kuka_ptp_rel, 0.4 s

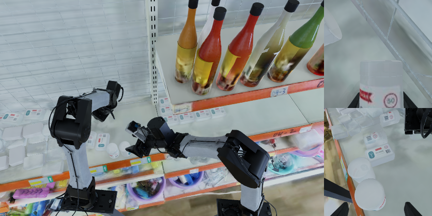R joints 58 112 63 16 -20 -4, 225 164 98, 12 85 -52, 97 -22 -14, 72. L joints -5 116 73 -38 -32 -73, 396 365 25, 18 52 -83, 94 -34 -2, 47. Camera -112 27 885, 55 2 -83, 7 -100 2

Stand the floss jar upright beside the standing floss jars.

R: PTP_REL {A1 -3.84, A2 1.76, A3 1.64, A4 2.40, A5 -8.82, A6 8.00}
R: GRIP(72.4)
L: PTP_REL {A1 -0.18, A2 -1.61, A3 0.08, A4 -1.23, A5 0.03, A6 0.28}
L: GRIP(2.8)
